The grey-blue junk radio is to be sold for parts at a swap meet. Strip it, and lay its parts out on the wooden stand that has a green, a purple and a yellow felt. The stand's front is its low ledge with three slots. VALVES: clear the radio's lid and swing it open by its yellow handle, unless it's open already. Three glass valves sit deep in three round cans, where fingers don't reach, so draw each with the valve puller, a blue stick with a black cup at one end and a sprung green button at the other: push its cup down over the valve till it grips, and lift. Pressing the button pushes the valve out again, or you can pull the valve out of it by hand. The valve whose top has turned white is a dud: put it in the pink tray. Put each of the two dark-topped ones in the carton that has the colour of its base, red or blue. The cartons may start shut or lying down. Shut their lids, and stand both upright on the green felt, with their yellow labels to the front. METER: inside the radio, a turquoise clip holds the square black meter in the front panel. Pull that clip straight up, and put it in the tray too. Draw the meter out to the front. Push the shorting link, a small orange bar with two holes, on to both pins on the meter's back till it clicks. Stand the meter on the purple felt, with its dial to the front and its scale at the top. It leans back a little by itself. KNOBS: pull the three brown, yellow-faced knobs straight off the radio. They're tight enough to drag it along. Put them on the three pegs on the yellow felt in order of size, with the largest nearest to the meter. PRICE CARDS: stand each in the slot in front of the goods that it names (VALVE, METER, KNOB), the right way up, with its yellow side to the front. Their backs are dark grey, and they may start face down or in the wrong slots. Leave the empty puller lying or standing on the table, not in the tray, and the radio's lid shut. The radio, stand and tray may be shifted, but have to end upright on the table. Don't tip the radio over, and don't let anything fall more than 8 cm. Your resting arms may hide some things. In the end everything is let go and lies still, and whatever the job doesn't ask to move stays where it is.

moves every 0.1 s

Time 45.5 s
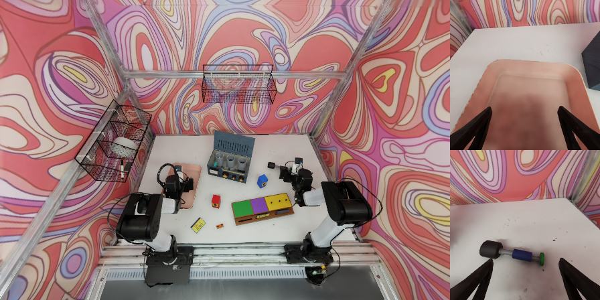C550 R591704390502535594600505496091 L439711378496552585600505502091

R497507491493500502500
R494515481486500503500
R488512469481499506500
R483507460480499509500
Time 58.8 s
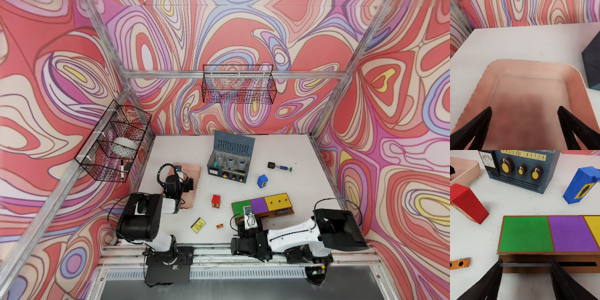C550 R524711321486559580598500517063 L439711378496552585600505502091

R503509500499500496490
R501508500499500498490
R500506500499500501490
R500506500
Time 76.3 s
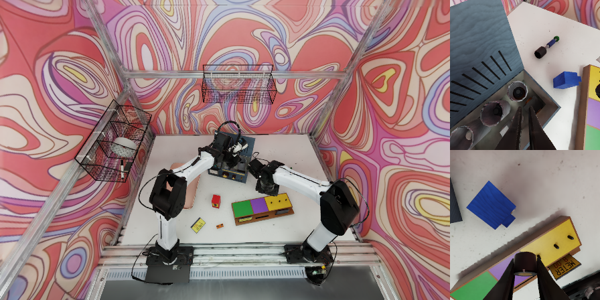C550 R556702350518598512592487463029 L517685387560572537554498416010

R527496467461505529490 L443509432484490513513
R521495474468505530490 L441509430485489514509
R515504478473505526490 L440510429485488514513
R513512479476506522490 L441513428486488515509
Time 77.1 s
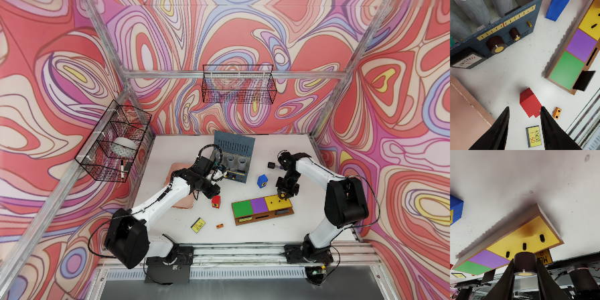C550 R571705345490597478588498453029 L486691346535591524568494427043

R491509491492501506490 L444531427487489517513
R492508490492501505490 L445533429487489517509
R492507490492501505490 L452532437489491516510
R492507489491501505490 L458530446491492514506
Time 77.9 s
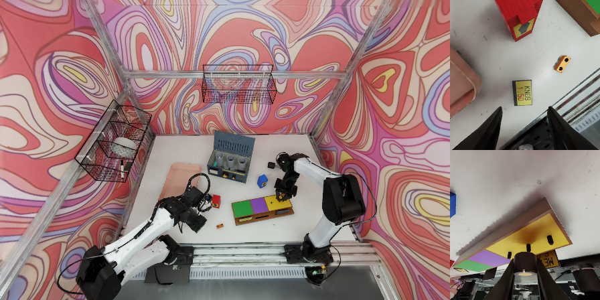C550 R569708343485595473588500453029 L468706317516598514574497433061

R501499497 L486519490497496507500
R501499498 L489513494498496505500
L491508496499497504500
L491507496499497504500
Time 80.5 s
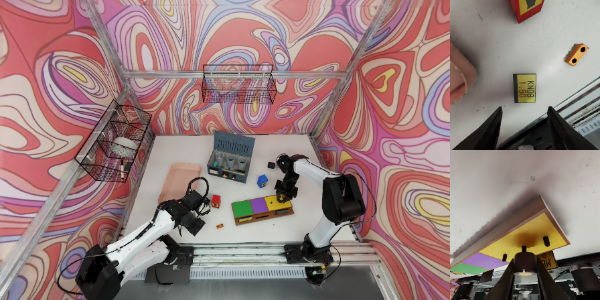C550 R570709341487595471588498452029 L464710315511599512576500435061

R500499502
R500498501
R500499501
hold
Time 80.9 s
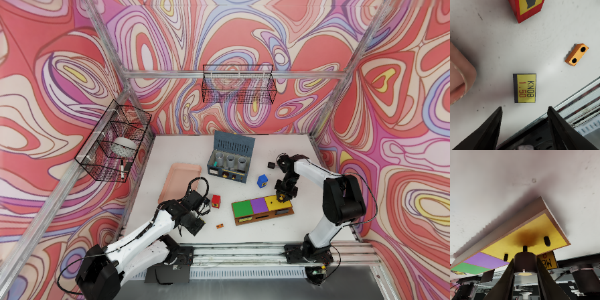C550 R570709342487595473588499452029 L464710315511599512576500435061

hold
R500502499498500500490
R500505498497500499490
R500507497496500499490
R501509497495500499490
R501511496494500499490
R501512496494500499490
R500511497497500499490
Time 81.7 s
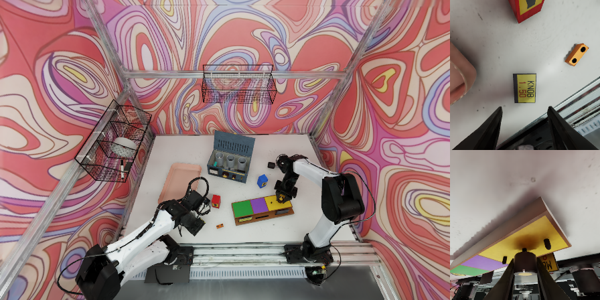C550 R570710342487595471588497452029 L464710315511599512576500435061

R500511499500500500490
R500509500
R500507500
R500504500
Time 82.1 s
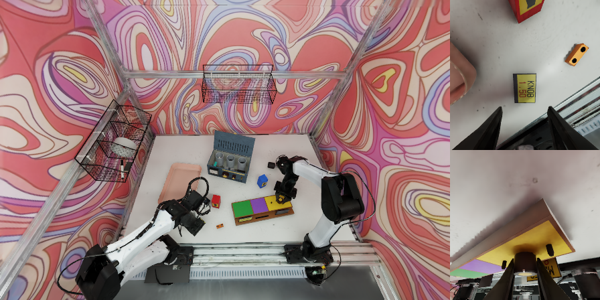C550 R569712341486595472588498452029 L464710315511599512576500435061

R500503500
R500503500
R500503500
R500503500
R500503500
R500503500
R500503500
R500502499
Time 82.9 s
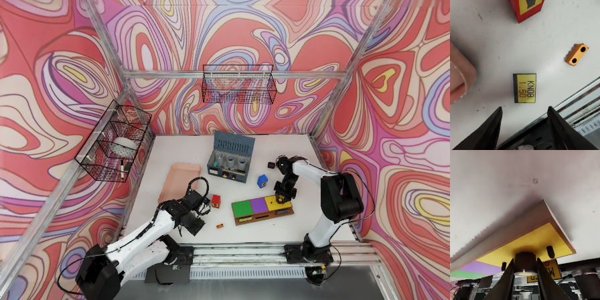C550 R569712342486595471588498452029 L464710315511599512576500435061

hold
hold
R500501500499500500514
R500501500499500500511
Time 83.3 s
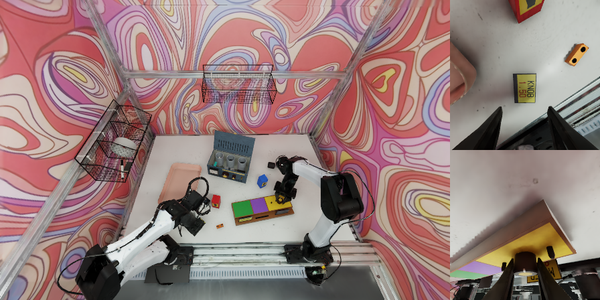C550 R569713341486595471588498452035 L464710315511599512576500435061

R500500500499500500508
R500499500
R500498500
R500498500
R501485496499499499500
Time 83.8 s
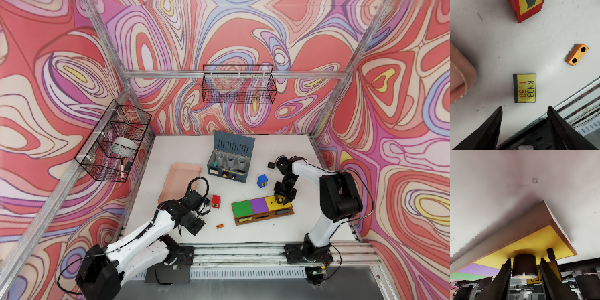C550 R569713341487595470588497452040 L464710315511599512576500435061

R503473492496499499500
R503463499499502498500
R502457508502505499500
R502463503504513495500
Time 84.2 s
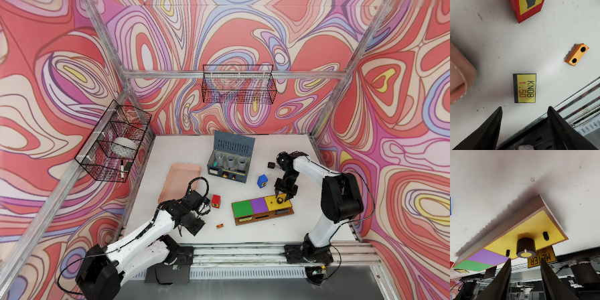C550 R569707343487594470587496451040 L464710315511599512576500435061

R503471494503521492500
R504483485504531488492
R503491482506538486492
R502497477508543485490
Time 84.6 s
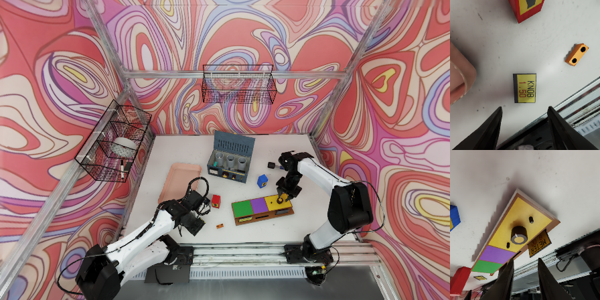C550 R570700339491597478569490428031 L464710315511599512576500435061

R501499479510546486494
R501499482511544489493
R501499484512541491495
R500499489511533493495
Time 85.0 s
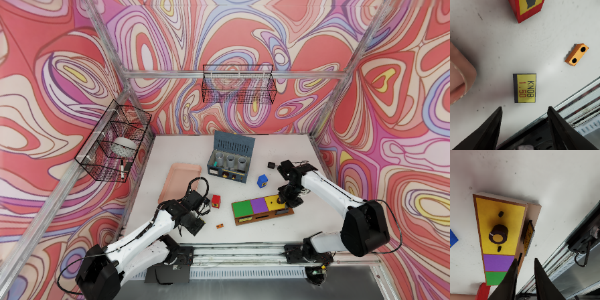C550 R570700331496599488535491407022 L464710315511599512576500435061

R500500492510526495500
R501505497508518497500
R502510499507511498500
R501508501505506498500
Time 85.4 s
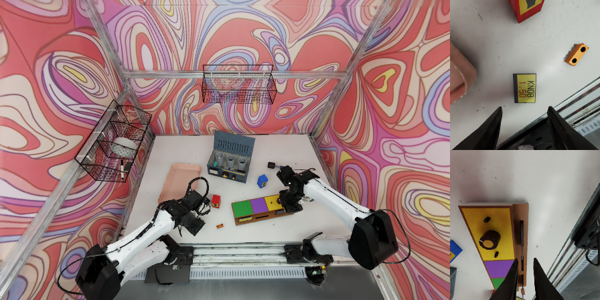C550 R570702328498600494519494402021 L464710315511599512576500435061

R500503504505503499500
R499499506505501499500
R500499504504501500500
R500499503503500500500
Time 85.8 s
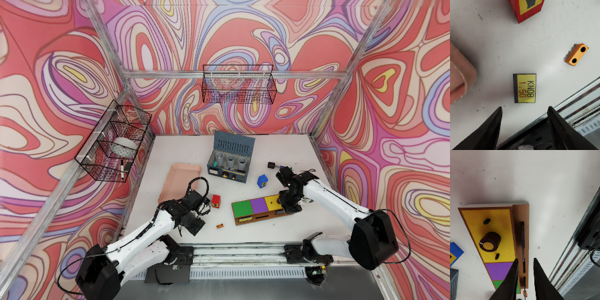C550 R570703329498600495516496401021 L464710315511599512576500435061

R501499503503500500500
R501499502
hold
hold
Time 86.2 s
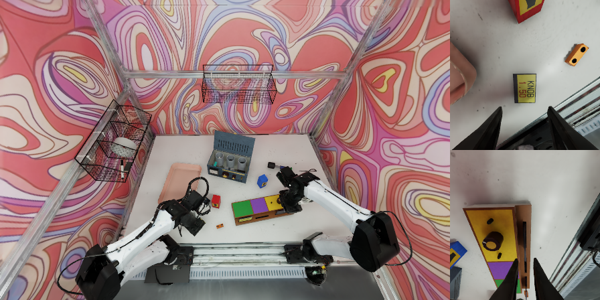C550 R570703329498600498516498401021 L465710315511599512576500435061

hold
hold
R498508503502500500500
R497515506503500500500
R497520505503500500500
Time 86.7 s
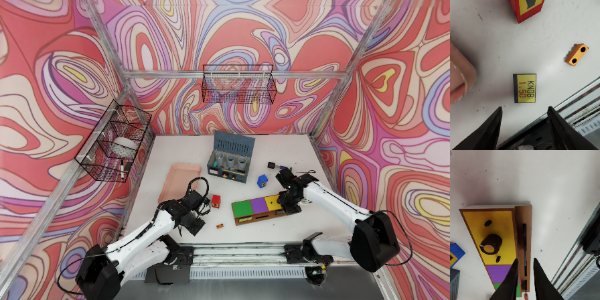C550 R570705329499600499516499401021 L465710315511599512576500435061

R498520506
R499520503501500500500
R500519500499500499500
R500513500
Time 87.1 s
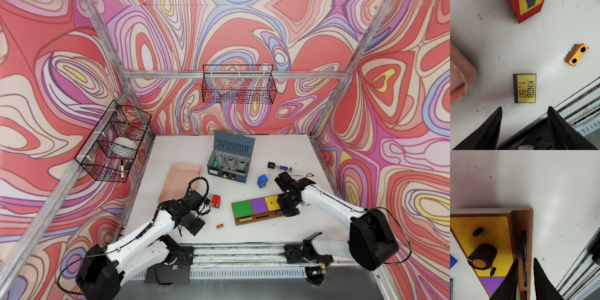C550 R571711329499600499516500401021 L465710315511599512576500435061

R499507502
R499503503
R500502501
R500502500
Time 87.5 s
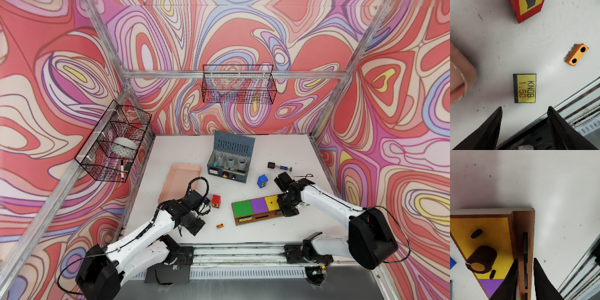C550 R570712329499600500516500401021 L465710315511599512576500435061

R500502500
hold
hold
hold
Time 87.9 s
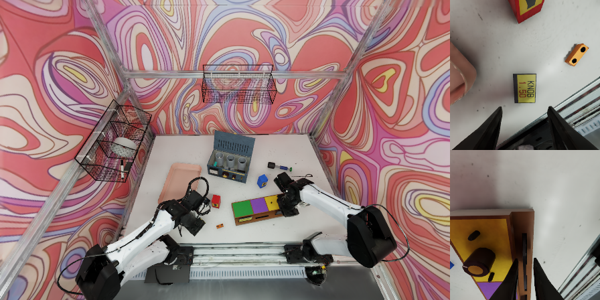C550 R571713329500600499516499401021 L465710315511599512576500435061

hold
hold
R500499501500500500480
R500499501500500500480
R500499501500500500495
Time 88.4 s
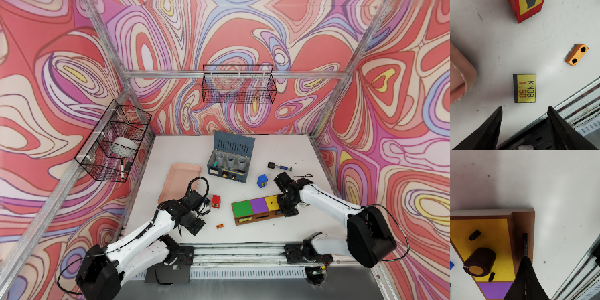C550 R571713329500600499516499401003 L465710315511599512576500435061

hold
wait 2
R502490496498500499499
R504480491496500498499
R501472494498493499499
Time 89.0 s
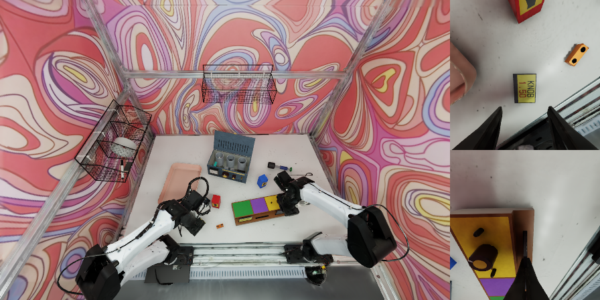C550 R571710329500600498517498401003 L465710315511599512576500435061

R499468496499487500499
R495476497501474501499
R493486496500463500499
R491494494500455500499
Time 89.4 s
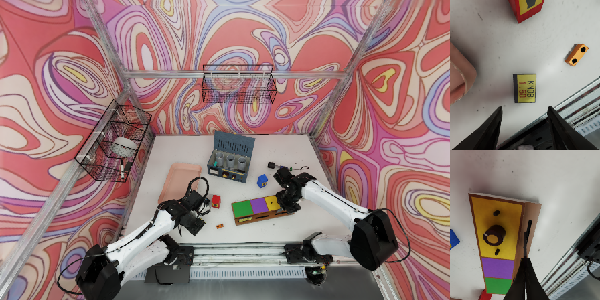C550 R568704329500600499539499408003 L465710315511599512576500435061

R490496495500450500499
R488496497500449500499
R487496498500448501499
R487497498500448500499
